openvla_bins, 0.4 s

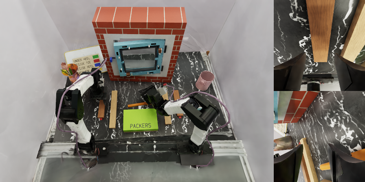R 41 17 1035, -28 -46 84, 53 66 53, 50. L -244 78 1024, 5 51 86, 100 -4 -3, 56. Camera 964, -4 -52 -85

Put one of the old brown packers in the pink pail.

92 117 129 163 117 172 142 128 128 128 128 128 128 160
